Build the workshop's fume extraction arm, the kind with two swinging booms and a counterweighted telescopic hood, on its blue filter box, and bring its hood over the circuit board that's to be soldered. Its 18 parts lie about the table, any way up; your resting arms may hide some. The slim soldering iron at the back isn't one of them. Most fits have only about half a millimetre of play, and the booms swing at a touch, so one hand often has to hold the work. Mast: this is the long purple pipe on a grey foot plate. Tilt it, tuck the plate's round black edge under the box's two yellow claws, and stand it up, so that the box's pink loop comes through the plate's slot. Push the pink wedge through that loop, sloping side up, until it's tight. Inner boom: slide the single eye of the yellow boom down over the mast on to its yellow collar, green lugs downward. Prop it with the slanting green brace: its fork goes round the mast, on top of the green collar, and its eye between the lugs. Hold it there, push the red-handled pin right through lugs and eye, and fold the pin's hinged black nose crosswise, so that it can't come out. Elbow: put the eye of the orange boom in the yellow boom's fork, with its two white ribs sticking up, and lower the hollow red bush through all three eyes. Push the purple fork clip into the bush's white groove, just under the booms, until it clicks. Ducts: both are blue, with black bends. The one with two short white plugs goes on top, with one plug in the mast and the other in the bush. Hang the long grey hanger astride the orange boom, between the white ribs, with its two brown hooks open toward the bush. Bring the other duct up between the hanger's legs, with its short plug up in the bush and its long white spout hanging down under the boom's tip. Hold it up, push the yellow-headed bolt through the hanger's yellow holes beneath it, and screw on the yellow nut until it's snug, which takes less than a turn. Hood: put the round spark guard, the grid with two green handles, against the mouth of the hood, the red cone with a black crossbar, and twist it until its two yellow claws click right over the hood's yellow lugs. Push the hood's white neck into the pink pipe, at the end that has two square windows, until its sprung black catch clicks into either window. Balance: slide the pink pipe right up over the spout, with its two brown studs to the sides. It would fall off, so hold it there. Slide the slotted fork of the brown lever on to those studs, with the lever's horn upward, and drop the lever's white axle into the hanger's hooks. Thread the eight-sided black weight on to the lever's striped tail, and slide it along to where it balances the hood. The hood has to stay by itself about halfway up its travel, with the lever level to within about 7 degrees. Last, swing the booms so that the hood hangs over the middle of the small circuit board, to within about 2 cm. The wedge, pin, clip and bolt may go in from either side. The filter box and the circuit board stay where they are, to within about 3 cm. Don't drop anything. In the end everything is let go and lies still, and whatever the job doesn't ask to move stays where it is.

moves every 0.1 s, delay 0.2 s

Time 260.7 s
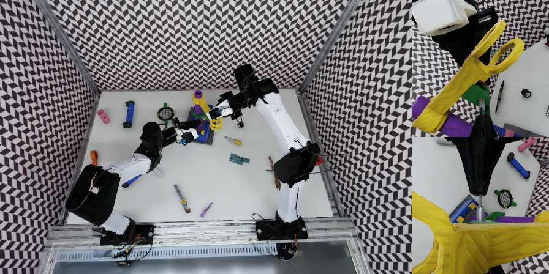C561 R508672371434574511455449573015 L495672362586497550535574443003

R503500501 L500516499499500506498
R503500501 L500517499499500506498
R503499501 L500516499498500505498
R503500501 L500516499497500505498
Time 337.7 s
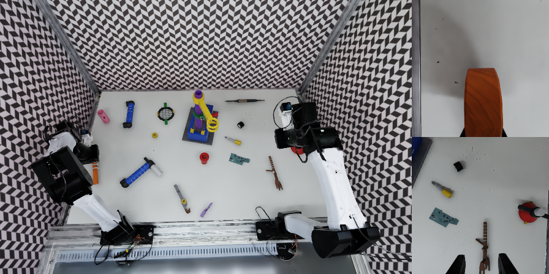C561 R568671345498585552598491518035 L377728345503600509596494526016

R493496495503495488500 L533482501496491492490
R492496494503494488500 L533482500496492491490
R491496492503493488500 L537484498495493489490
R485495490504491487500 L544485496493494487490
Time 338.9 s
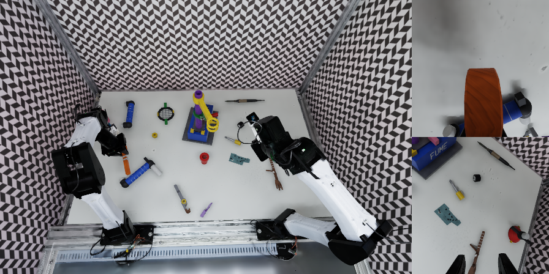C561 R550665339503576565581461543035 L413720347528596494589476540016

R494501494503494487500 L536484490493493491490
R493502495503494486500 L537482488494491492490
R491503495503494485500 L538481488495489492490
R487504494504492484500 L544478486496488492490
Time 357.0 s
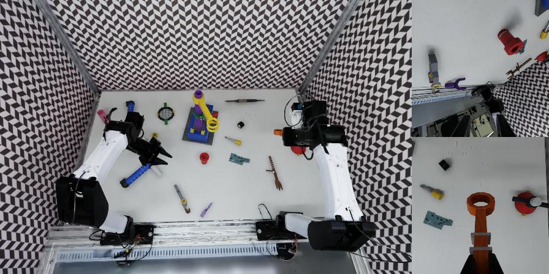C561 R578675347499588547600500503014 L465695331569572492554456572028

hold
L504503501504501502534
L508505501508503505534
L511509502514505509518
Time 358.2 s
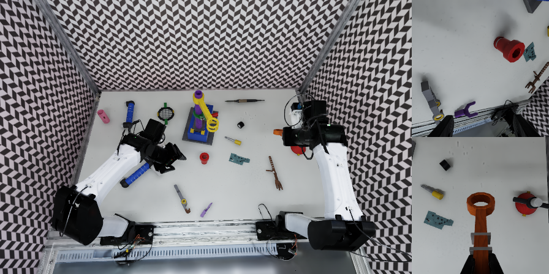C561 R578675347498588547600500503014 L476702330553584508573450546062

L509509516529503513500
L509508517529502513500
L509506518530502513500
L510504519531503512500
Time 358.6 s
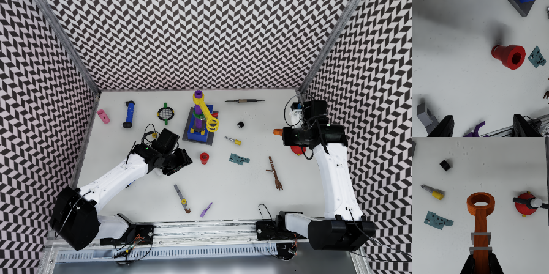C561 R578675347498588547600500503014 L480706330544587520582451531062

L509503519531503512500
L510503519531504512500
L510504518531504513500
L511506518531504513500
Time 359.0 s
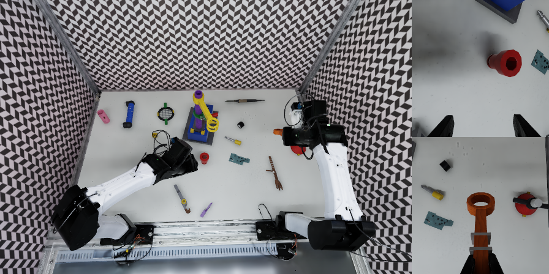C561 R578675347498588547600500503014 L486710331535585539590458512062

L510507517530503513500
L511504517530503513500
L511502518531503512500
L506497516524501509500
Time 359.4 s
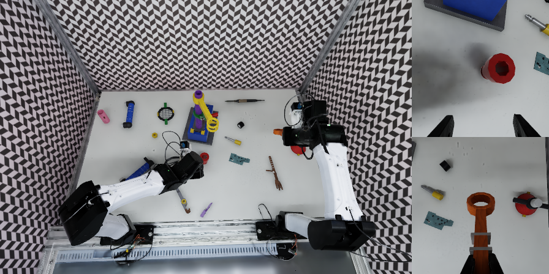C561 R578675347498588547600500503014 L491714333528578556595469496062

L504496515523501508500
L504494514522501507500
L505498511521502507500
L502499508516500506500
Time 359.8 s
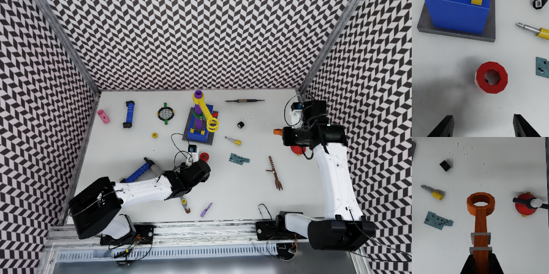C561 R578675347498588547600500503014 L495716335524569568597480485062

L501497509516500505500
L501495508516500505500
L502498507516500506500
L502500506516500507500
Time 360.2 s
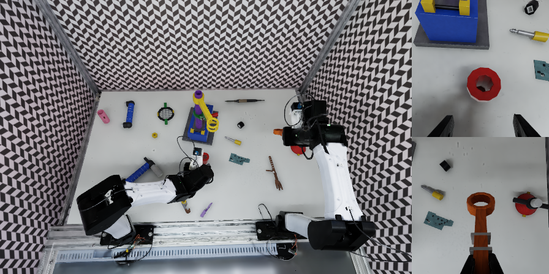C561 R578675347498588547600500503014 L497717336524563574597487480062

L500498506514500505500
L497496506511499503500
L495493505509498502500
L495494504507497501500
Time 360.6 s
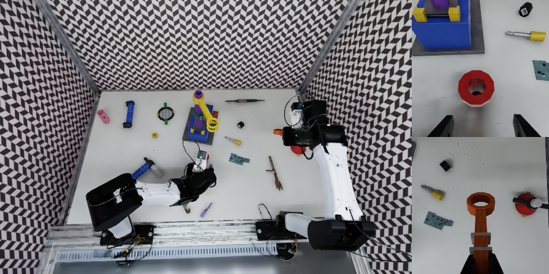C561 R578675347498588547600500503014 L499719337523556580597495475062

L494496503506497502500
L494498502505497502500
L494499502504498501500
L496500501
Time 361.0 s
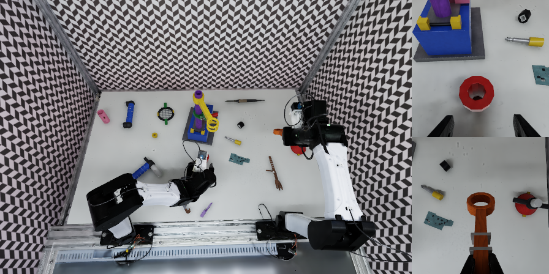C561 R578675347498588547600500503014 L499718338522552582597497476062

L498499501
hold
hold
hold
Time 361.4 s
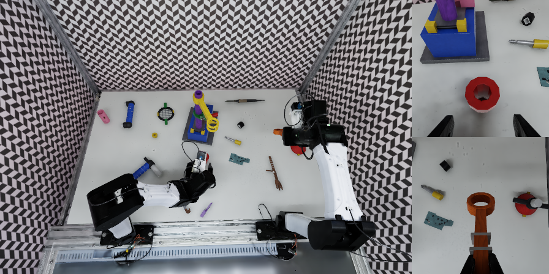C561 R578675347498588547600500503014 L498718339520550584597499477062

hold
L501504506
L502508513
L504511517
L506509519
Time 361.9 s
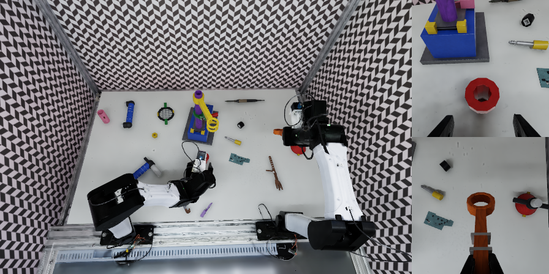C561 R578675347498588547600500503014 L498718339520550584597499477062

L510503516499502498500
L513497515500502496500
L513496513500502496500
L511498512500502496500
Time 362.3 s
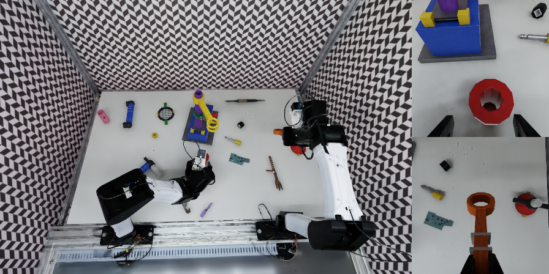C561 R578675347498588547600500503014 L497723343518551584598502478062

L509499511499502497500
L509499511499502497500
L509499512500501497500
L509498510500501497500
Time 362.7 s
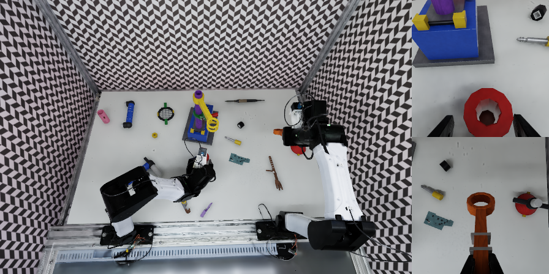C561 R578675347498588547600500503014 L498724345519551584597501478062

L508498507500501497500
L507496506500502497500
L507495506500501496500
L506495505500501497500
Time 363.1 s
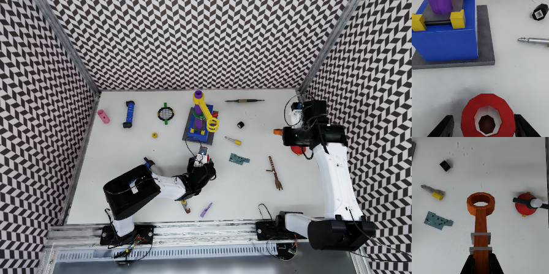C561 R578675347498588547600500503014 L499725347518551584597502478062

L506496505499501497500
L505497504
L503498502
hold
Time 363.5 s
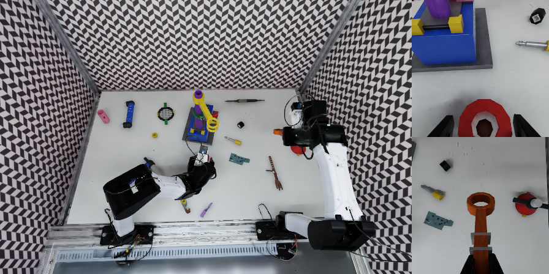C561 R578675347498588547600500503014 L500724348520551584597500477062

hold
hold
hold
hold
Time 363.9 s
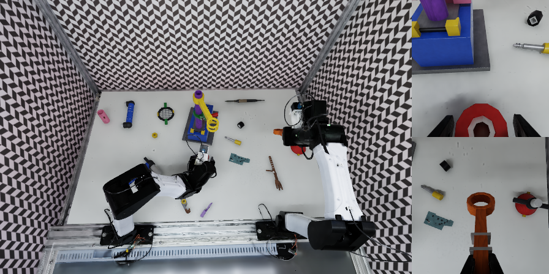C561 R578675347498588547600500503014 L501723348521551584597498476062

L499500500500500500460
L499501500500500500460
L499501500500500500460
L499500500500500500460
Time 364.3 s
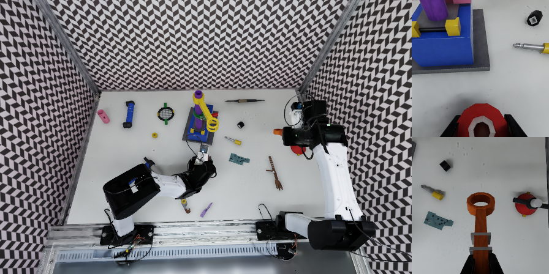C561 R578675347498588547600500503014 L501723348521551583597498476043

L499501500500500500460
L499500500500500500460
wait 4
L499500500500500500514
L500501500500500500514
L500500500500500500513
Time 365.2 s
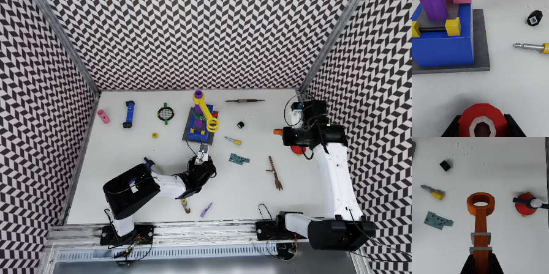C561 R578675347498588547600500503014 L501723348521551583597498476042

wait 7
L499499495
L499496491
L497493486
L496489483
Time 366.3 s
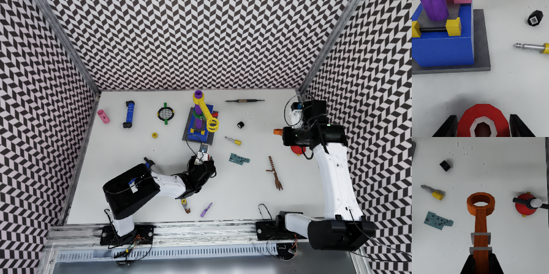C561 R578675347498588547600500503014 L500724348521551583597498476054

L494483482
L491482484
L486484489500497501500
L482486493499496501500
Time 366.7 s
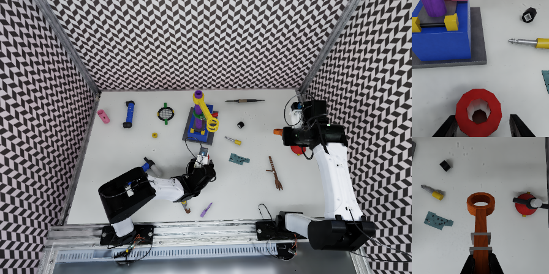C561 R578675347498588547600500503014 L500722344523551583597498474054

L477486496497495502500
L473485498496494502500
L465480499494493502500
L456477500491492502500
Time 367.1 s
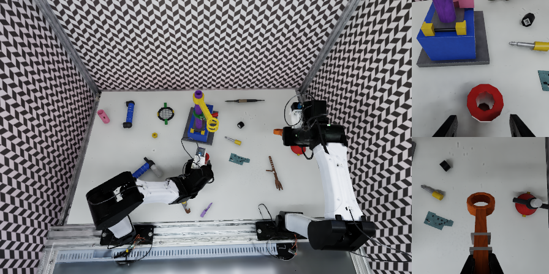C561 R578675347498588547600500503014 L497717341522552582597497476054

L447470500487491502482
L442466499483489502482
L446462498479488502489
L452460495476487502500
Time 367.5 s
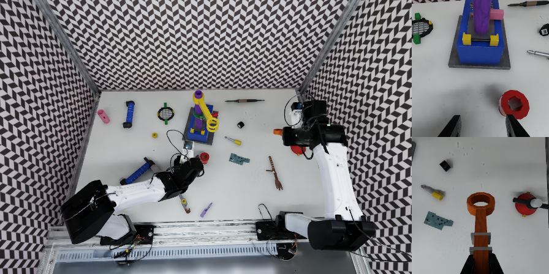C561 R578675347498588547600500503014 L484707343515557581599494486042

L464468491473487503500
L472476486471487503500
L489486484469487504500
L501495483468486504500
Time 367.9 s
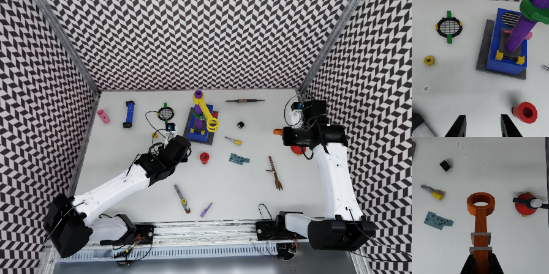C561 R578675347498588547600500503014 L473692346508567574599489500037

L514502484470486504500
L517504482474487504500
L516504482479488504500
L511503482484491503500
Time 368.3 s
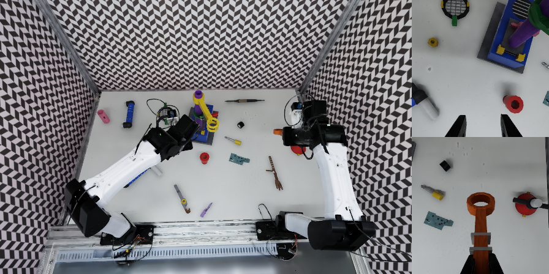C561 R578675347498588547600500503014 L476685348500585553598489518037

L507502484487492503500
L505501486489494503500
L506501488491495503500
L505502489492497503500
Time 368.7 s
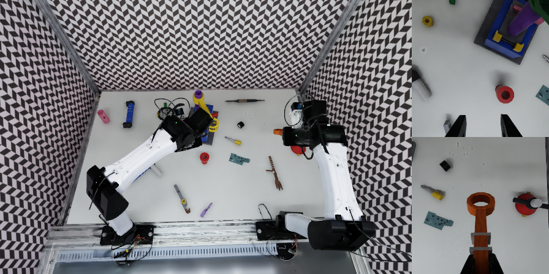C561 R578675347498588547600500503014 L483685346496591541596492527037

L504502489493497503500
L504501490494497503500
L505500491494497503500
L505500491494498503500
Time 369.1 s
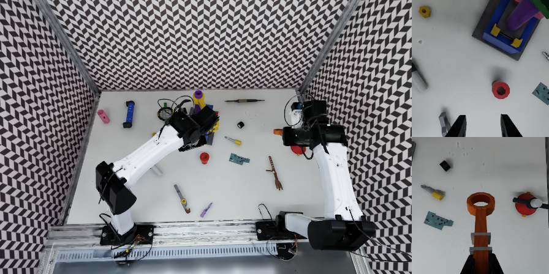C561 R578675347498588547600500503014 L486685346495593536595493531037

L502501492495498503500
L498501491496499503500
L496501491497499503500
L497500492497500503500
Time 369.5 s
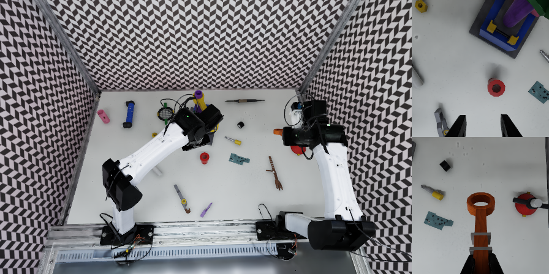C561 R578675347498588547600500503014 L488685346495594534594493533037

L497500492497500503500
L497500492497500503500
L498501494498500503500
L498501496
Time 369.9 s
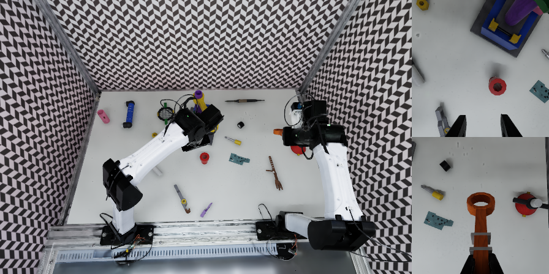C561 R578675347498588547600500503014 L488685345494594533594494533037

L498501499
hold
hold
hold
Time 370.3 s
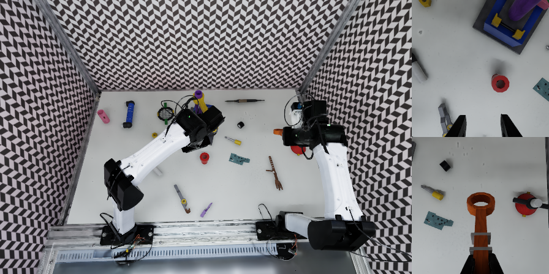C561 R578675347498588547600500503014 L488686344493595531594496533037

R494495495502497497490
R487491489505495493490
R478488481508492488490
R472488476509490485490
R482492482507494487490
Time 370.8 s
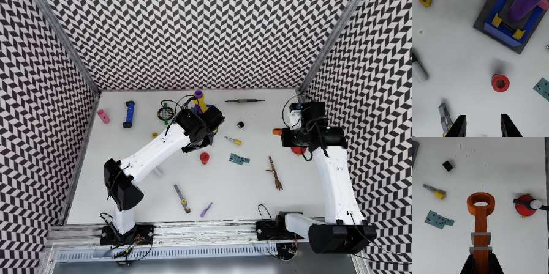C561 R575673345499587550600497507014 L488685344493595531594497533037

R484497484506496486490
R481503484504497485490
R478505483503496485490
R478503482504497484490
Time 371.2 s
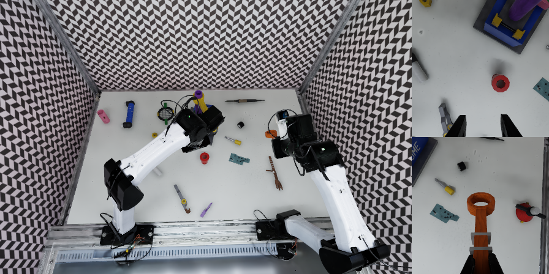C561 R565670338502581558597484520014 L488685344493595531594497533037

R480504482505498482490
R486505485504500484490
R488505488506500482490
R486504490508499479490
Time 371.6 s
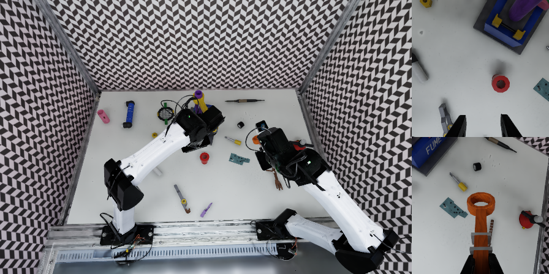C561 R552670330503578563590470533014 L488685344492595531594497533037

R477503490511495477490
R477501492513494477490
R479498496516495478490
R478496498518494478490
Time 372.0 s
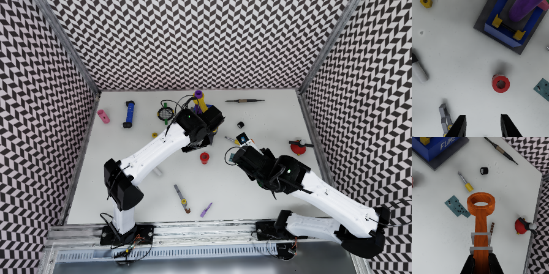C561 R542671325508572569580454539014 L488685344492595531594497533037

R476497500518492478490
R474498502519491478490
R472500504518490479490
R468503506518489479490
